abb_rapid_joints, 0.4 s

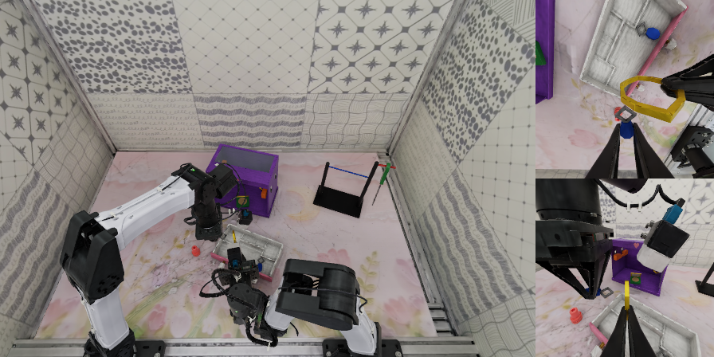R joints 76 115 36 77 65 0, 242 26 134, 98 18 -3, 19 -98 3, 4. L joints -37 107 92 -75 1 46, 279 92 136, -3 -3 -100, -99 -12 3, 18. Camera -117 -56 884, 63 -1 -78, -1 -100 1
T_ROB_R: MoveAbsJ [76.1,115.3,36.0,77.3,64.7,0.0], vmax, fine, tool0;
T_ROB_R: g_MoveTo 4.0;
T_ROB_L: MoveAbsJ [-37.0,107.3,92.3,-74.7,1.2,46.3], vmax, fine, tool0;
T_ROB_L: g_MoveTo 17.6;

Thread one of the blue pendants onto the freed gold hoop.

T_ROB_R: MoveAbsJ [76.0,115.7,36.6,76.4,64.5,0.4], vmax, fine, tool0;
T_ROB_R: g_MoveTo 0.0;
T_ROB_L: MoveAbsJ [-37.0,106.7,92.7,-74.9,0.9,46.3], vmax, fine, tool0;
T_ROB_L: g_MoveTo 13.6;
